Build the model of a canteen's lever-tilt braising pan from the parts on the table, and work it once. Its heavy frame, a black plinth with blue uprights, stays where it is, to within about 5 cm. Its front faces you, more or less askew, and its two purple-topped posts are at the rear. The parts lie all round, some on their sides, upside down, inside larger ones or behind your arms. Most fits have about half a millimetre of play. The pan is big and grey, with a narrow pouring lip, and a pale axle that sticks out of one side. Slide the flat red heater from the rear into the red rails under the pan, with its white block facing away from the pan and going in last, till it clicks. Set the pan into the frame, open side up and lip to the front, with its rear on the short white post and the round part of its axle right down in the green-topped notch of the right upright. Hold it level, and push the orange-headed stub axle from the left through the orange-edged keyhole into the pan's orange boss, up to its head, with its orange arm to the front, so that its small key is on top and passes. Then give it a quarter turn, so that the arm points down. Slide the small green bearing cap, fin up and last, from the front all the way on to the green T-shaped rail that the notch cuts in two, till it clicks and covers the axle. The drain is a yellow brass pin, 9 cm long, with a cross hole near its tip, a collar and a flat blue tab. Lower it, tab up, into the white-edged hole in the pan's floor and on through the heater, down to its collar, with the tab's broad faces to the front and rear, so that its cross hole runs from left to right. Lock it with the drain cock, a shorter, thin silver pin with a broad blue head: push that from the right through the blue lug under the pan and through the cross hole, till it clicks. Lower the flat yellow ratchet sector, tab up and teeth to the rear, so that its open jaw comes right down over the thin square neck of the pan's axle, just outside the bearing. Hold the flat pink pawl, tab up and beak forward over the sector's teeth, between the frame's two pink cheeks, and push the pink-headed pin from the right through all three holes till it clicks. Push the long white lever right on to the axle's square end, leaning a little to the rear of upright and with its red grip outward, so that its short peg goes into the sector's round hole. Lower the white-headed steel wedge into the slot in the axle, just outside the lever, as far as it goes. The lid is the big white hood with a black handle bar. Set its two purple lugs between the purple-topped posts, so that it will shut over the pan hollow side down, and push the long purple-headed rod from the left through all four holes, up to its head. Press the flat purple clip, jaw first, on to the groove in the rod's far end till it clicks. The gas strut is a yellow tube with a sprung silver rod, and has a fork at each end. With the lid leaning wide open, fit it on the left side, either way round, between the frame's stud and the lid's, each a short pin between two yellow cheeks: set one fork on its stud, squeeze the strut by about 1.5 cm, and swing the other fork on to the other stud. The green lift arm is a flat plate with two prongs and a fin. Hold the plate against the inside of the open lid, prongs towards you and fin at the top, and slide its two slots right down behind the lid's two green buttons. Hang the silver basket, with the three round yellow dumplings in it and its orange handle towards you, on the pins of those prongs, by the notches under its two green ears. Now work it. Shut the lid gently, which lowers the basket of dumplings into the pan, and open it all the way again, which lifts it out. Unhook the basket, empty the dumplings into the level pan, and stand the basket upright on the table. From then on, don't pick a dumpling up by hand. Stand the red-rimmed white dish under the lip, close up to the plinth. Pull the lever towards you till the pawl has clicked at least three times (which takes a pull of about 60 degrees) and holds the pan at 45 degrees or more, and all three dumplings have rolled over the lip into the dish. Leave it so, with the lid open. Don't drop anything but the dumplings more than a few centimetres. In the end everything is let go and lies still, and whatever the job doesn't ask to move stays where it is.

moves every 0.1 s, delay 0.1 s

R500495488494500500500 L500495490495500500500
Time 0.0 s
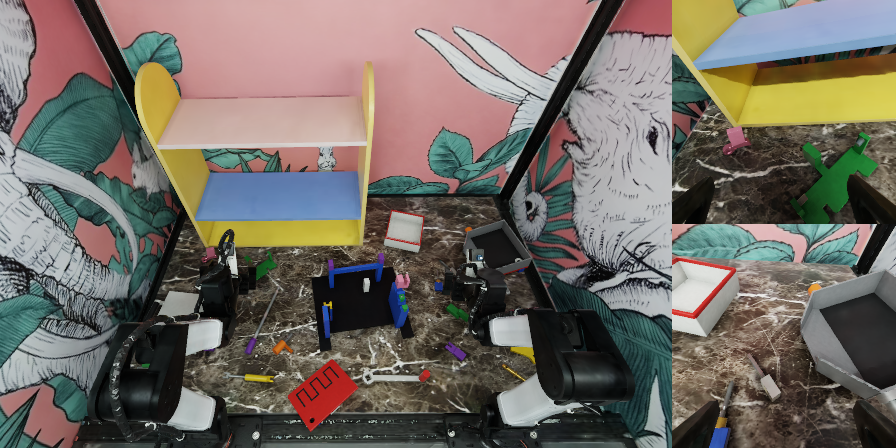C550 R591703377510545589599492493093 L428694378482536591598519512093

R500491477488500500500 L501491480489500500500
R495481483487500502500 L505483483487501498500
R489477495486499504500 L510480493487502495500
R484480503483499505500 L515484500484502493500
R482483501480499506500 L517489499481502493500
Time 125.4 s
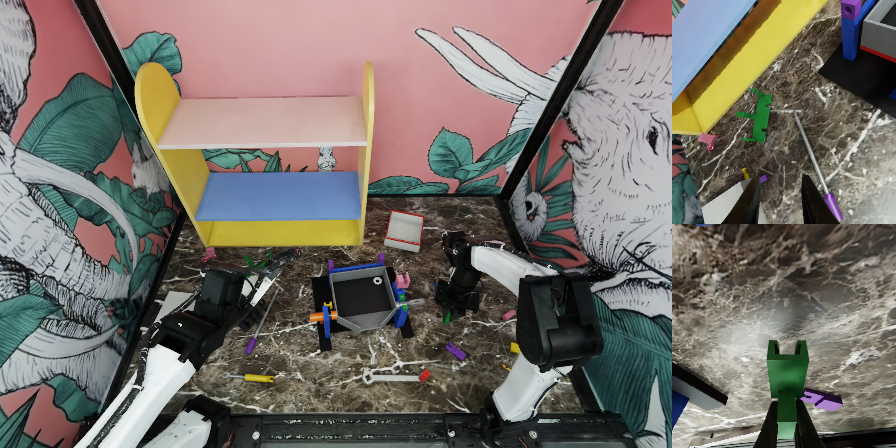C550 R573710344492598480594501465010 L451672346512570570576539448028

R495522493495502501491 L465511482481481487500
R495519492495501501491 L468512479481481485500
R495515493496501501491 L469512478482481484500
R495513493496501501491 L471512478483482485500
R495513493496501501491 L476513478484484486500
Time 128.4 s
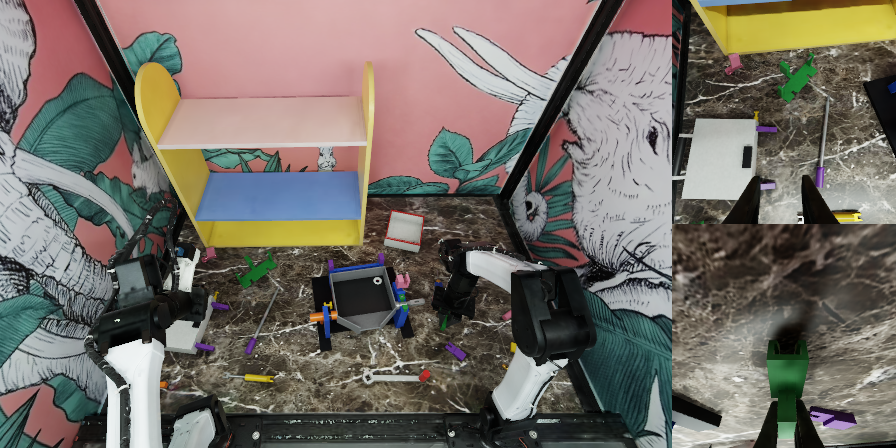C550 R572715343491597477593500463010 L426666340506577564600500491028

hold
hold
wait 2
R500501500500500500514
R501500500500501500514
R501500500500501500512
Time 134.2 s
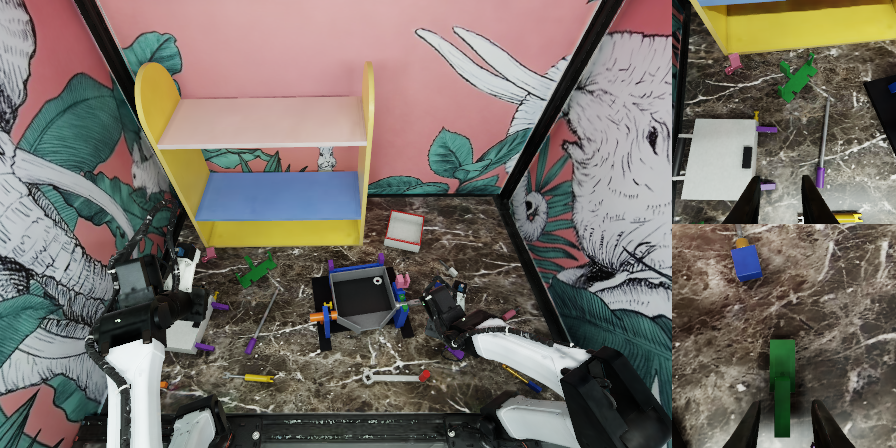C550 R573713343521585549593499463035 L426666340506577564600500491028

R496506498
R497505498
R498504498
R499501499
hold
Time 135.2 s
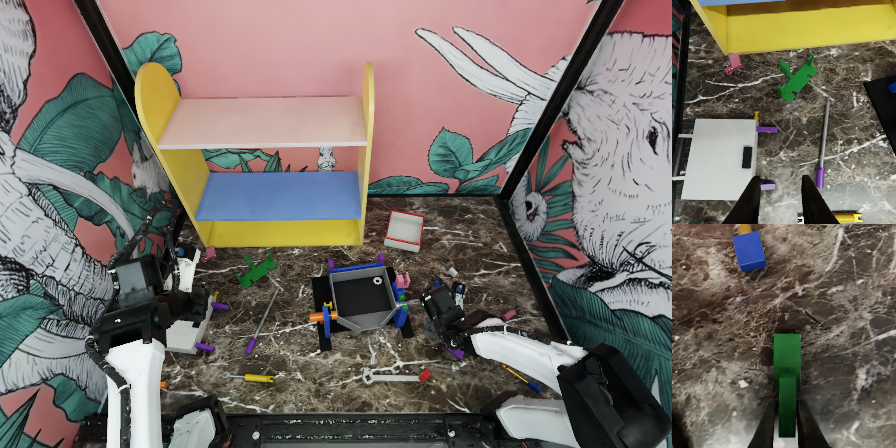C550 R572715342518586547593500464012 L426666340506577564600500491028

R501500501500501499491
R501499501500501499491
R501499500500501500491
hold
hold
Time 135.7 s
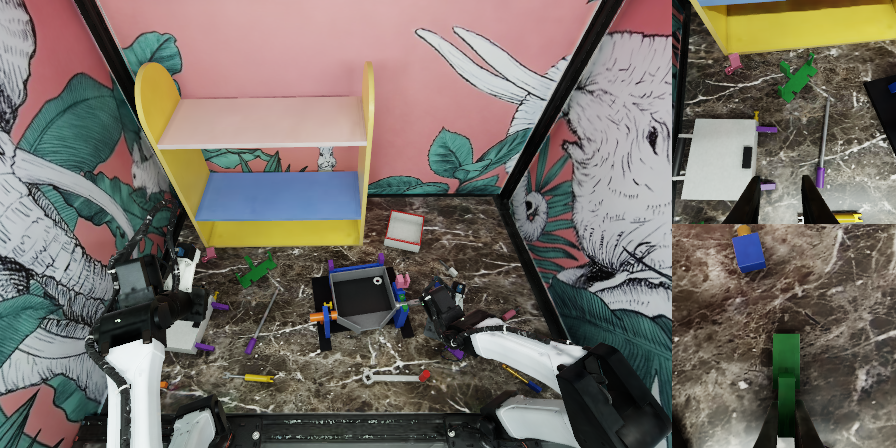C550 R572715342519586547593500463010 L426666340506577564600500491028

hold
hold
R502497498499500499491
R503495495498500498491
R503488494497500498491
R503481493497500498491
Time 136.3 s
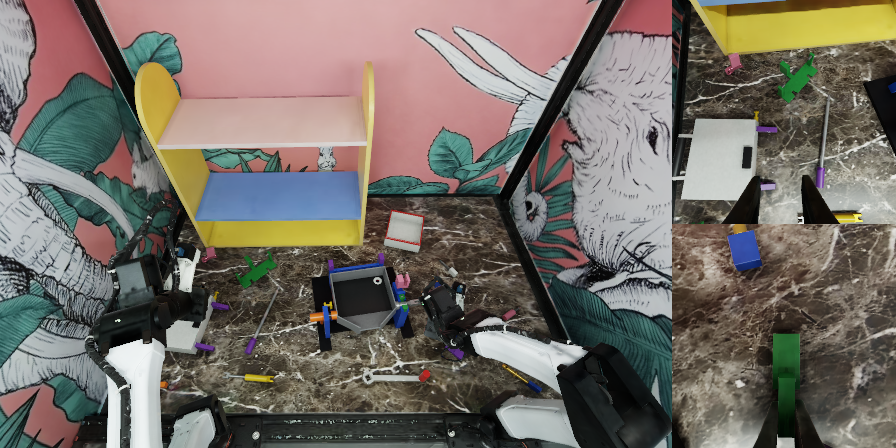C550 R573715341521587544593497463010 L426666340506577564600500491028

R498474492497497499491
R492469491497494501491
R485467485496490501491
R480466480494487502491
R477468476493485502491
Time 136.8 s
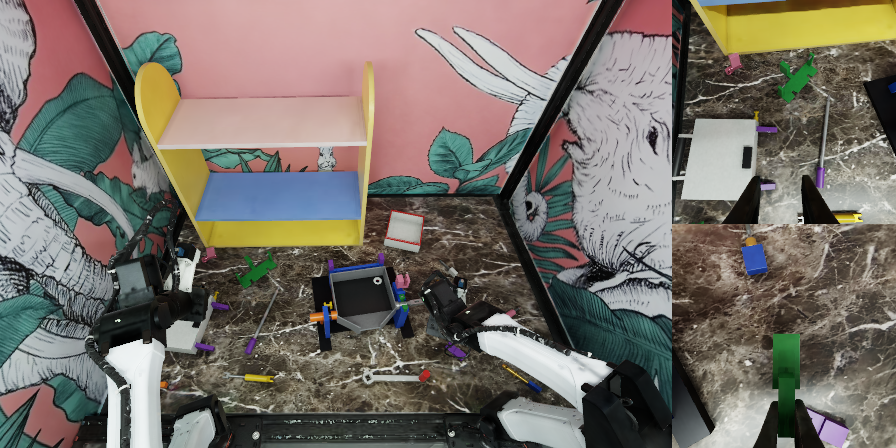C550 R570704338518588543595495469010 L426666340506577564600500491028

R478469475492485503491
R479474475492485503491
R480476475492485503491
R477476473491483502491
R473475471490480503491
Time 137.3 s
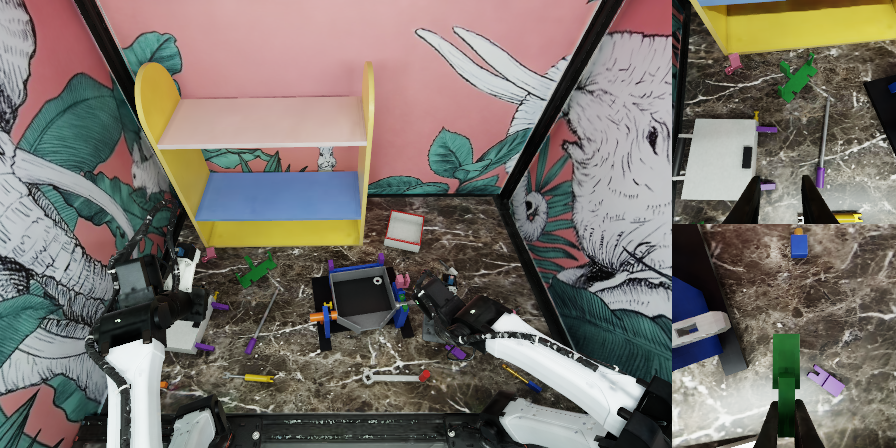C550 R561693331510592539599495487010 L426666340506577564600500491028

R470476475491480503491
R471482480492482503491
R475487485493485503491
R479491488494488502491
R483492491496490503491
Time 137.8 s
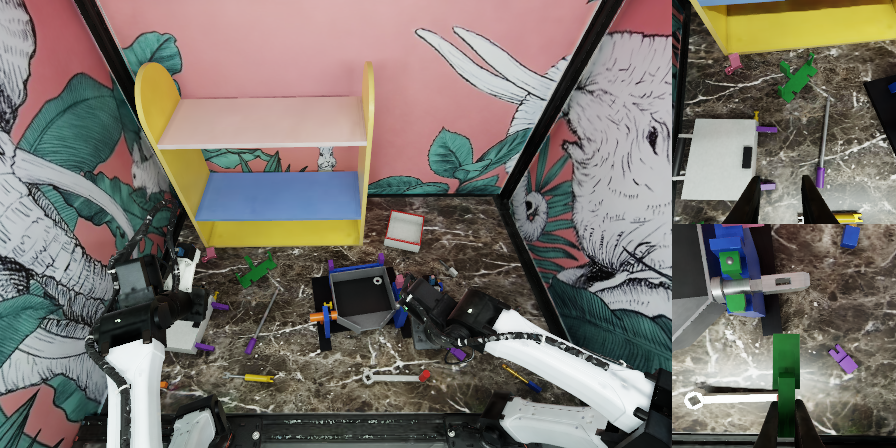C550 R551686325501594533600497506010 L426666340506577564600500491028

R486494497497492503491
R488495501497494502491
R489496504498495502491
R489496506498495502491
R490496506499495503491
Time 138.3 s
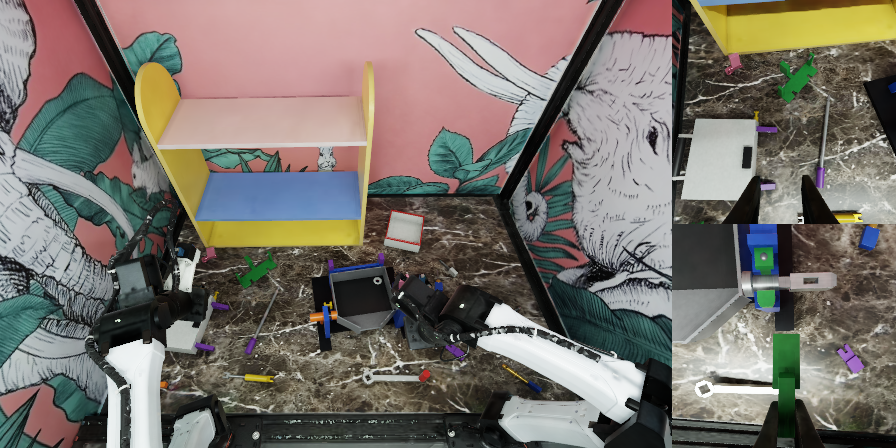C550 R548685325500595530599496512010 L426666340506577564600500491028

R490495508499496503491
R490495507499496504491
R491495505500497504491
R492495503500497504491
R493495502500497504491
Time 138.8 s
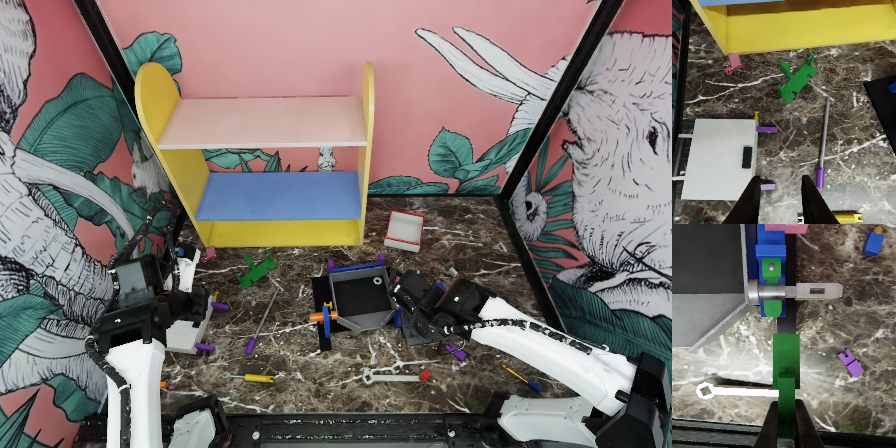C550 R547685327500596529599496513010 L426666340506577564600500491028

R493496502500497504491
R493496502500498504491
R494497502501498503491
R495497502501499503491
R497498501
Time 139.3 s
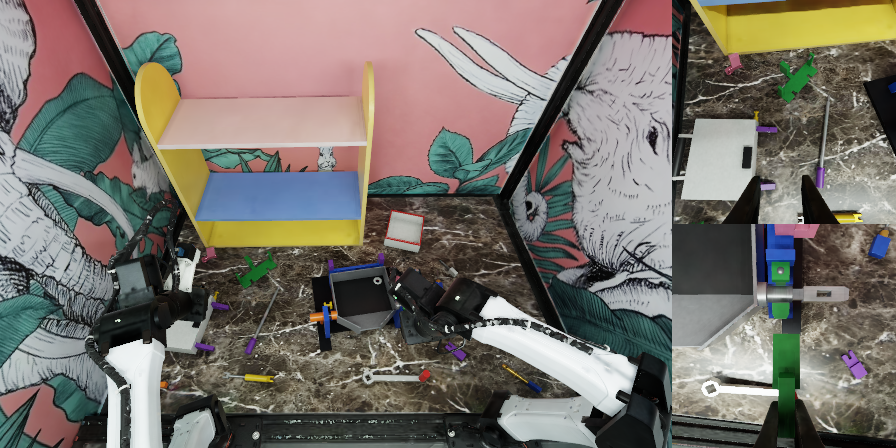C550 R546684327498596529599498515010 L426666340506577564600500491028

R499499501
R500499500
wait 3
R500498503
R499498506
R499498507
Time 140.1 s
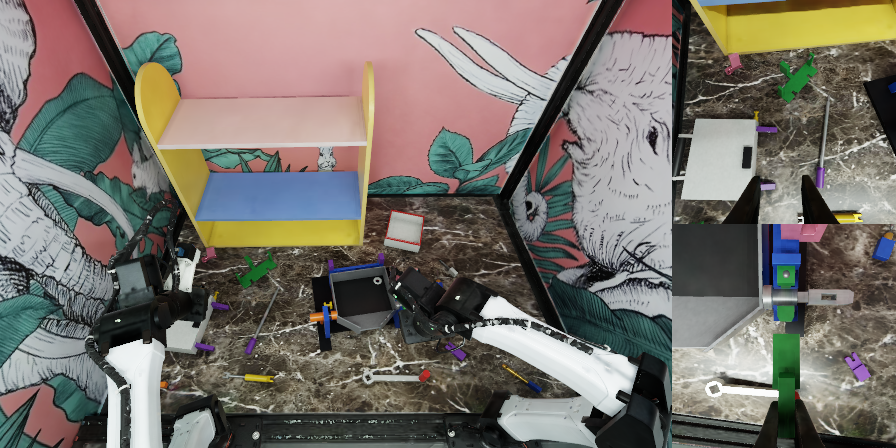C550 R545684328496596529599499515010 L426666340506577564600500491028

R499499505
R499502502
R499503501
R499503501
R499503501
R499503500
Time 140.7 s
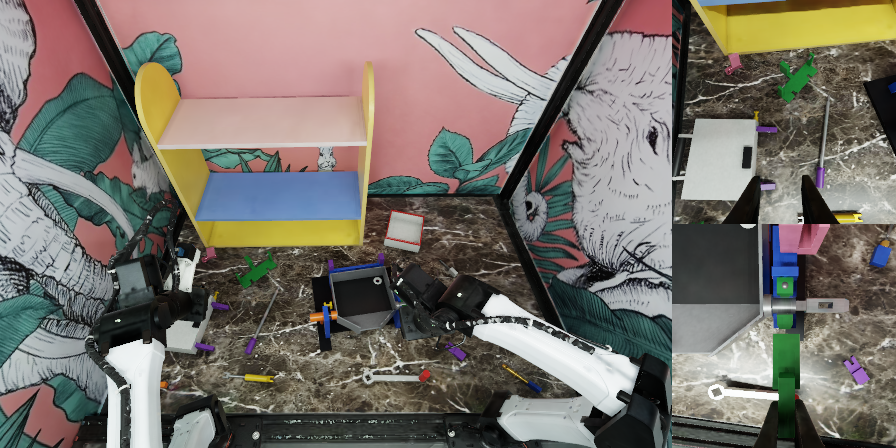C550 R545683329496595530599500515010 L426666340506577564600500491028

hold
hold
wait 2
R499500503499499501491
R499500506
R499504505
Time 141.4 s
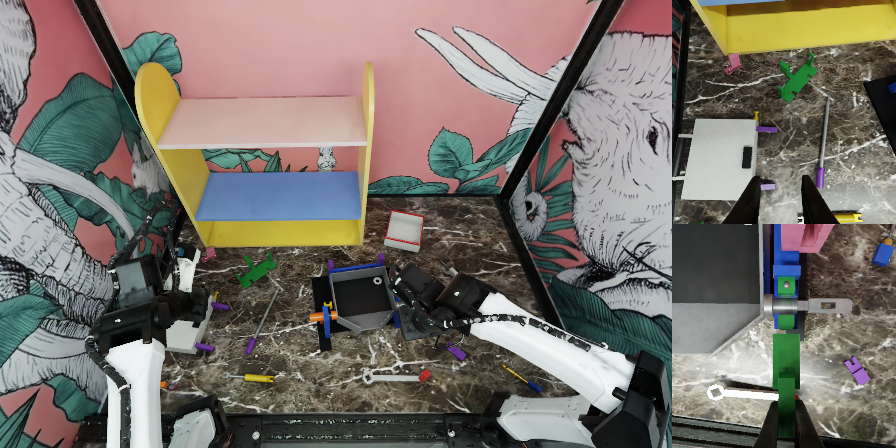C550 R545683329496596529599500516010 L426666340506577564600500491028

R500508502
R500507500
R501507499
R499505503505500500491
R498505507509501501491
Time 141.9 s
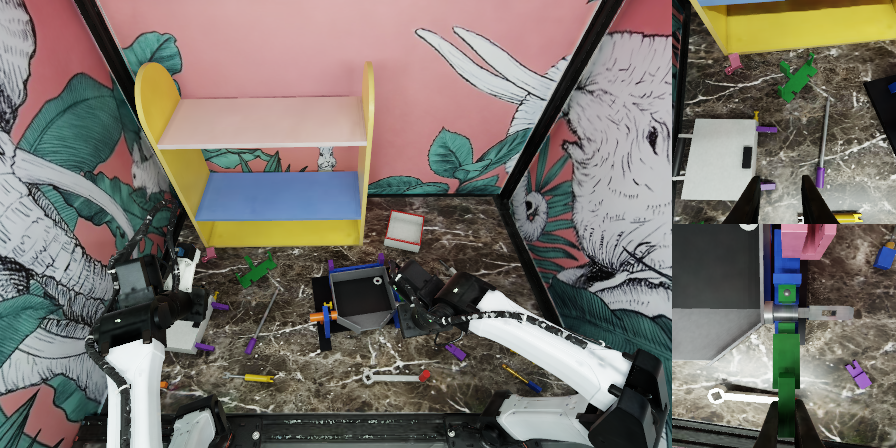C550 R545684331495596529599500516010 L426666340506577564600500491028

R498504508509501501491
R499505506513501502491
R499506504516501502491
R499506505515502502491
R499506504514502502491
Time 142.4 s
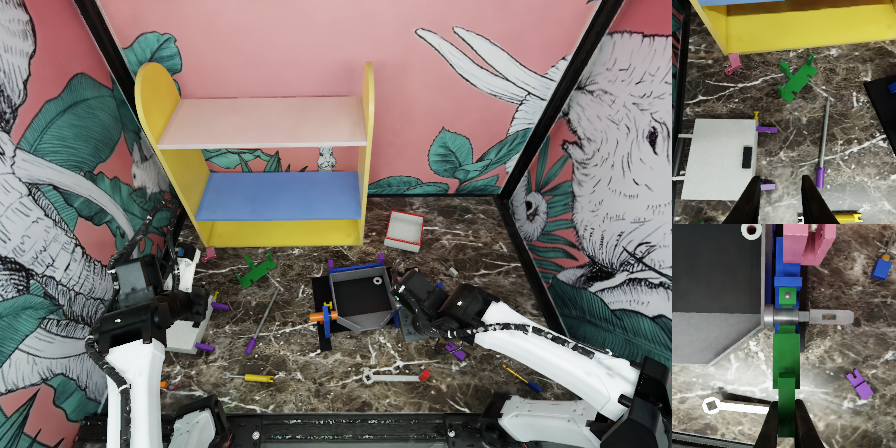C550 R545686331494592538598499517010 L426666340506577564600500491028

R500507503513501503491
R500507502511501502491
R500505502507501502491
R500503502504502501491
R500503501503501501491
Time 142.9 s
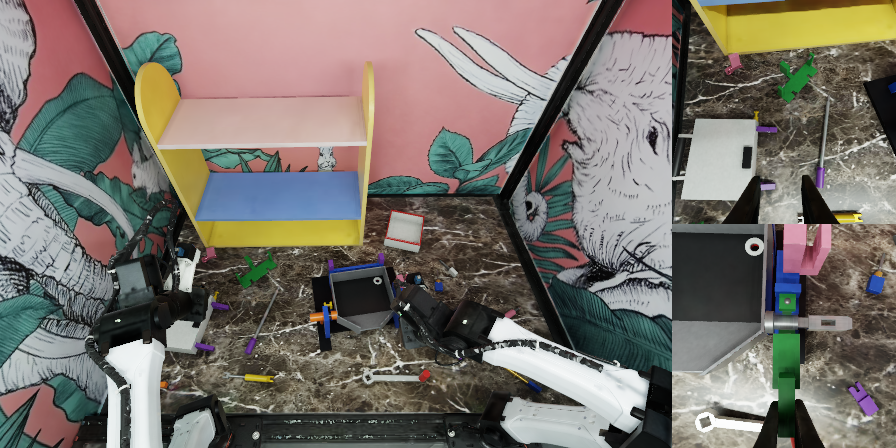C550 R545687331492587548598499517010 L426666340506577564600500491028

R500503501
R500503500
R501503499
R501502498
R501502498
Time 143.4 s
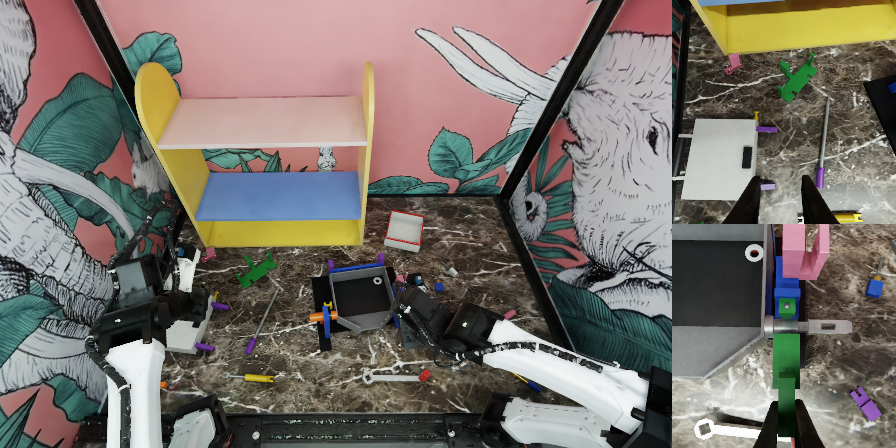C550 R545687332491586551599500517010 L426666340506577564600500491028

R501502498
R501501498
R501501498
R501501498
R501501499
R501501499
R501501498
R499499507
R497497514
R495496517
R494495519501499500491
R495495518502499501491
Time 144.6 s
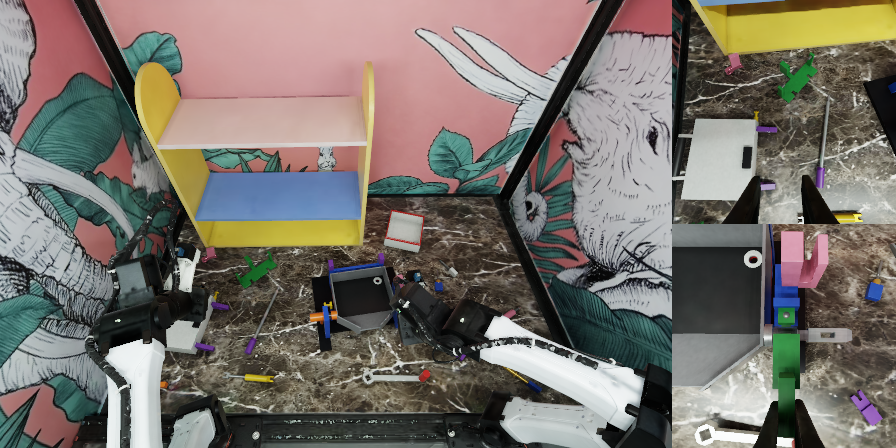C550 R544687334492586551599500516010 L426666340506577564600500491028

R495494517
R495494516502500501491
R495493516503501501491
R495493516503501501491
R495492518504501502491
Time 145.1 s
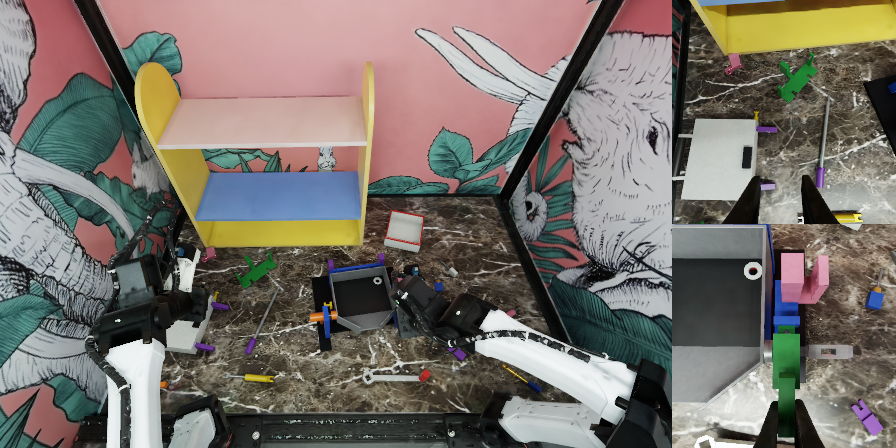C550 R544687337492586551599500516010 L426666340506577564600500491028

R495491517504501502491
R495492515504501502491
R496492514504501502491
R496492514504501502491
R496492514504501502491
R496492513504501501491
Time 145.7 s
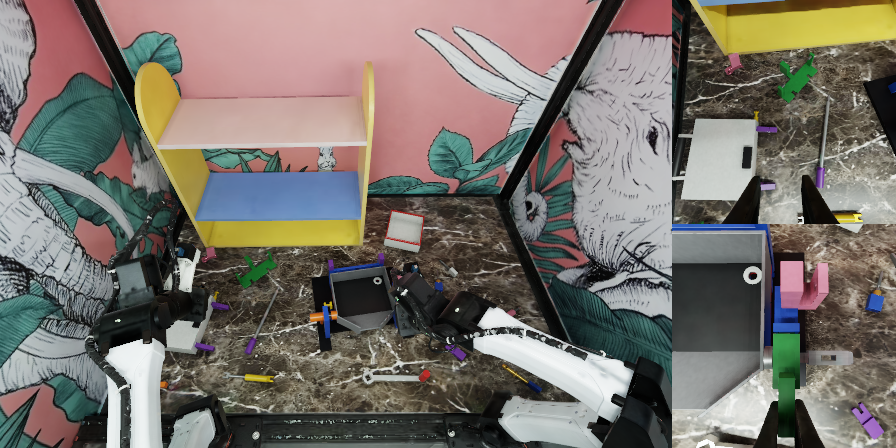C550 R543687339492586551599500515010 L426666340506577564600500491028

R496492512504501501491
R496492512504501502491
R496492512505501502491
R496492511505501502491
R496492511505501502491
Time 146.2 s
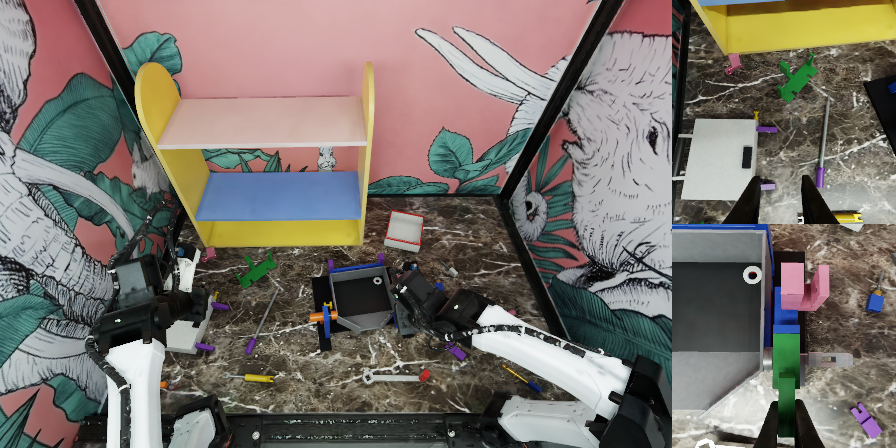C550 R543687339492586550599500516010 L426666340506577564600500491028

R496492511505501502491
R496492511505501502491
R496492511505501502491
R496492511505501502491
R496492511505501502491
R496492511505501502491
R497496505503501501491
R499500499500500500491
R499500500500500500514
R499500500500500500510
R499500500500500500508
R502501497
R503501495
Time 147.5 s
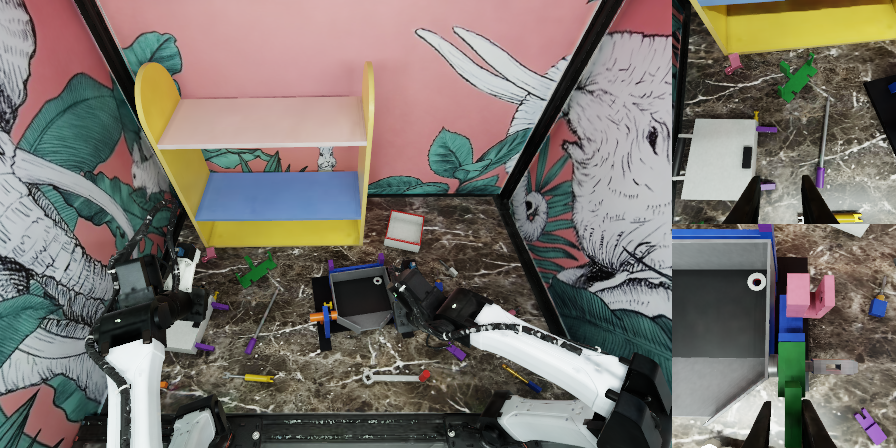C550 R542687340491586551599501516020 L426666340506577564600500491028

R504501495
R504501495
R503501495
R506494489498500498500
R509487483497501497500
R512479483498504499500
